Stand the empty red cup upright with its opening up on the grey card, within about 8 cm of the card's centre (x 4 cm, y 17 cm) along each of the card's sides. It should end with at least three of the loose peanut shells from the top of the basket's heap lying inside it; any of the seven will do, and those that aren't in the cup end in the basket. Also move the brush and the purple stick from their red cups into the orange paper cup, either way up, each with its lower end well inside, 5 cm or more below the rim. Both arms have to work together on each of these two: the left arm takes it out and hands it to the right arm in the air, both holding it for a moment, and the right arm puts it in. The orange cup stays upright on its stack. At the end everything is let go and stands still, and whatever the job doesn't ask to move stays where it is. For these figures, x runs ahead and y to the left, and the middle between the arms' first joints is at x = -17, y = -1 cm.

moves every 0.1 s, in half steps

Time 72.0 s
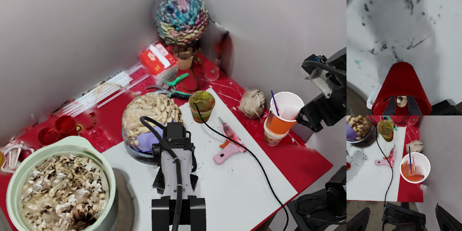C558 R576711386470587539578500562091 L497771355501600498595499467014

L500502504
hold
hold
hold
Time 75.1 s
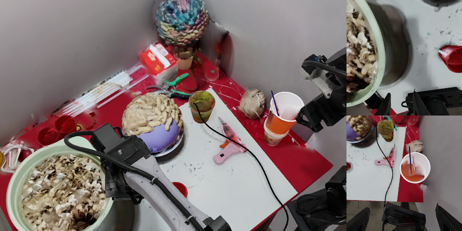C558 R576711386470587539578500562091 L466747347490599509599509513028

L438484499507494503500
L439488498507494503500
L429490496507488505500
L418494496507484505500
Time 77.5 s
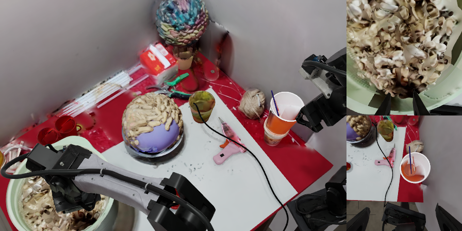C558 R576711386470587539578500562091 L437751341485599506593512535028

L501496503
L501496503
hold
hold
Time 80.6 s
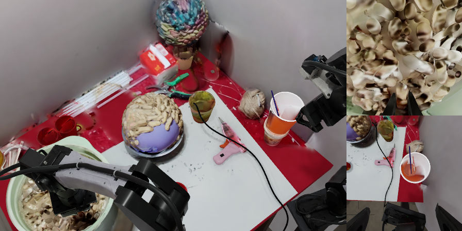C558 R576711386470587539578500562091 L437761342501600499594499535015

L500500500500500500494
L500500500499500502495
L500500500500500500495
L500500500500500500507
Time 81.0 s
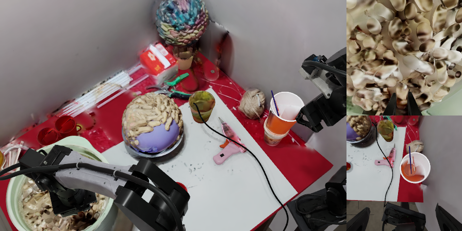C558 R576711386470587539578500562091 L437761342501600499594499535014

hold
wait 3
L501490498502500505500
L500480500503500508500
L503454499508500518500
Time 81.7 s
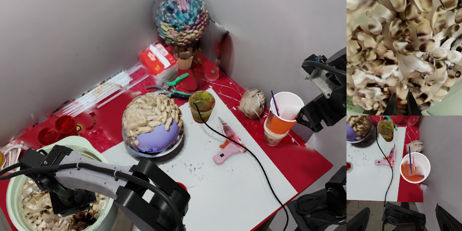C558 R576711386470587539578500562091 L437760342499600500594501535014

L504432500513502527500
L526422504516508530500
L551428507516514525500
L575458510512522513500
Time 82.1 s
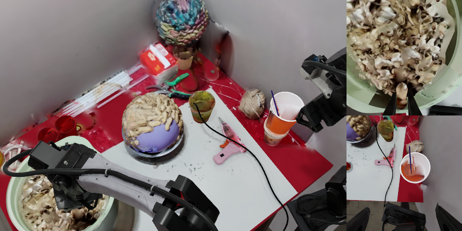C558 R576711386470587539578500562091 L440747343482598510593514533014

L590482516507528503500
L594500517505532498500
L598504519504532495500
L598504519505534493500
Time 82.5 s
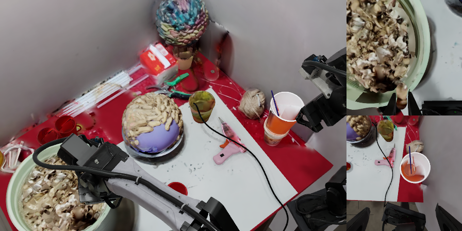C558 R576711386470587539578500562091 L453745346482597515597515518014

L600506519505532493500
L571508510503522493500
L572508509503520493500
L579510511503522493500
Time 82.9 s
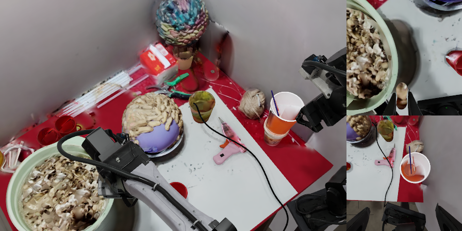C558 R576711386470587539578500562091 L465745350485597520599514503014

L596510514503528493500
L572508507503518493500
L571508504501516492500
L580510505501520492500
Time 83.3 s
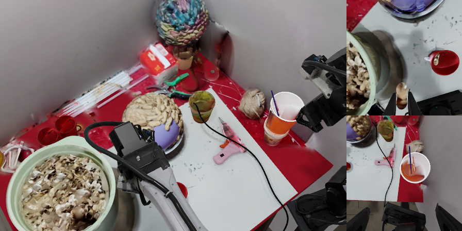C558 R576711386470587539578500562091 L477745353490596524598513488014

L593512508501524492500
L568510501500516494500
L561524498496512494500
L565538499495514496500
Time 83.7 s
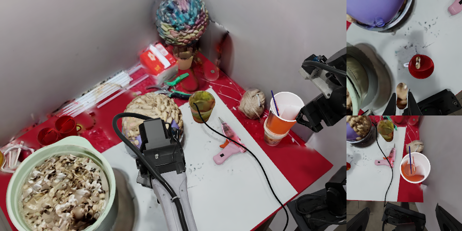C558 R576711386470587539578500562091 L490746356497596527596510474014

L556536500494512498500
L535552499492506499500
L520570497487502499500
L514570491485502501500
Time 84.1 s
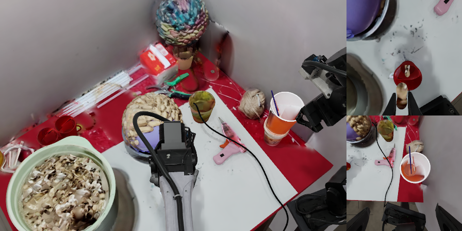C558 R576711386470587539578500562091 L497753357501597525595508468014

L507568488480500503500
L502562490480500503500
L498558489480500503500
L499548487482500502500
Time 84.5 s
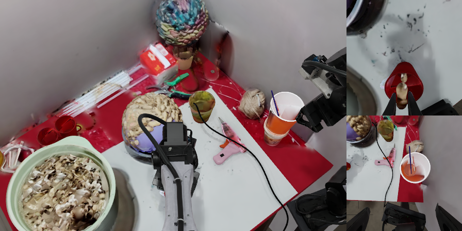C558 R576711386470587539578500562091 L497763357501599515595504468014

L498540489482500502500
L498534489484500502500
L498530489484500502500
L498528489486500503500
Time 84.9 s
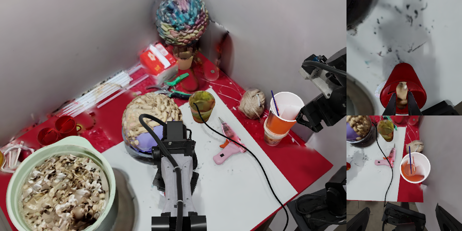C558 R576711386470587539578500562091 L497767357501600507595501468014

L497526490489500502500
L497524490489502502500
L498524489488502504500
L498520489490502503500
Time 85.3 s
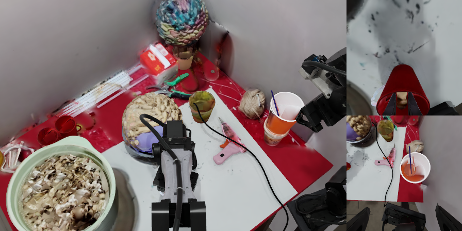C558 R576711386470587539578500562091 L497770357501600502595499468014

L497514490493502502500
L497508490
L499508491
L499506491
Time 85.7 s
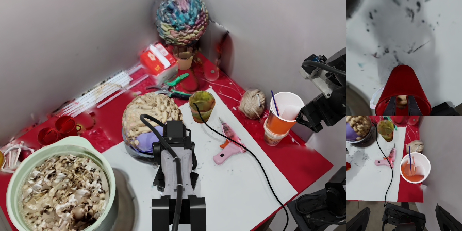C558 R576711386470587539578500562091 L497771357501600500595499468014

L499506491
L498506493
L498506493
L498504495
L500502496
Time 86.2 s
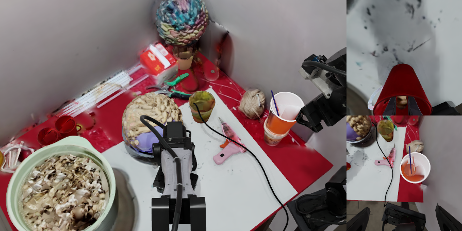C558 R576711386470587539578500562091 L497771356501600499595499468014

hold
hold
hold
L500500500502500501514
L500500500502500501506
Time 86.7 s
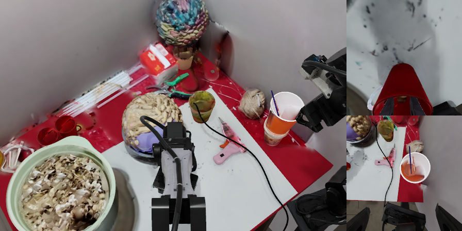C558 R576711386470587539578500562091 L497772356500600499595499468022

hold
L501498503
L501498503
hold
hold
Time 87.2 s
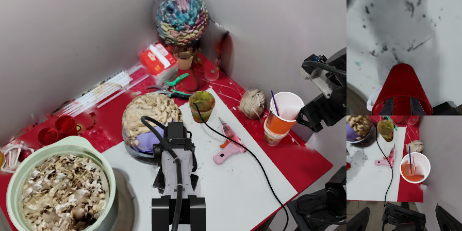C558 R576711386470587539578500562091 L497772356500600499595500467020

L499492502504500501500
L500488500506500500500
L500470500515498499500
L499456497522498500500
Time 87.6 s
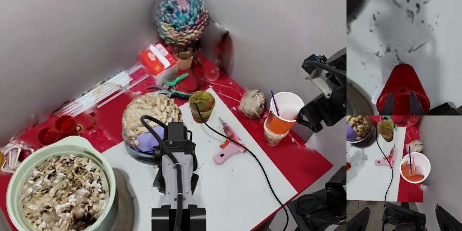C558 R576711386470587539578500562091 L497768357500600507594502467020

L500434496523492501500
L500420496521486502500
L490406503517476500500
L481394516515468499500
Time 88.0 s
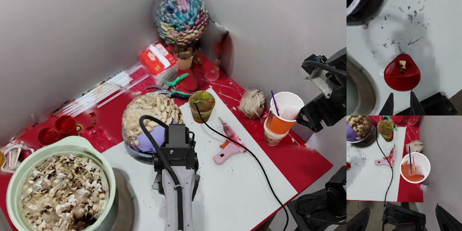C558 R576711386470587539578500562091 L497757354499599515596505473020

L453408516511460500508
L430424514506452500508
L415450508502456501500
L412468506501464503500
